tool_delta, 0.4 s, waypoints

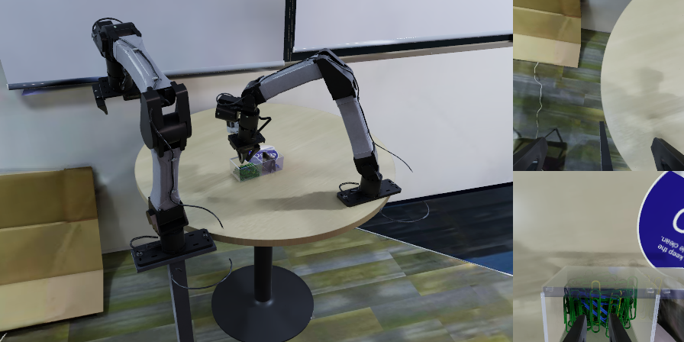R -36 756 1261, -11 97 20, 86 -1 51, 20. L -357 514 1131, -17 88 44, 92 -2 39, 92. Camera 815, 0 54 84, 100 0 0

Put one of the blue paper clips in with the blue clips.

R491499532497497500499 L500500500
